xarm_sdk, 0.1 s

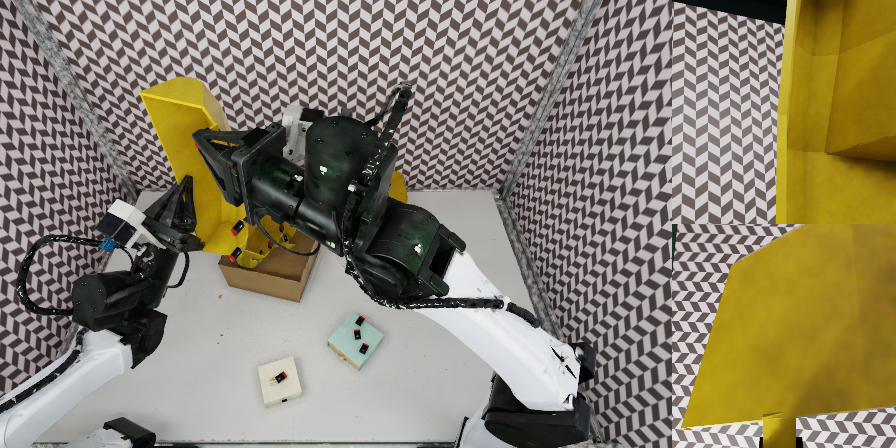R 226 85 599, 55 83 10, 5 8 -100, 13. L 296 166 471, 65 -39 66, -45 -89 -8, 3. Camera -117 -60 870, 64 1 -77, 0 -100 0
right.set_servo_cartesian([225.6, 85.4, 599.3, -84.5, -0.1, -33.9])
right.set_gripper_position(119)
left.set_servo_cartesian([295.6, 165.6, 471.1, -7.3, -48.5, 158.9])
left.set_gripper_position(25)

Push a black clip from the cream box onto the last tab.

right.set_servo_cartesian([224.3, 86.9, 596.7, -85.1, -0.3, -33.0])
right.set_gripper_position(0)
left.set_servo_cartesian([297.6, 165.2, 468.7, -7.7, -49.4, 159.1])
left.set_gripper_position(0)
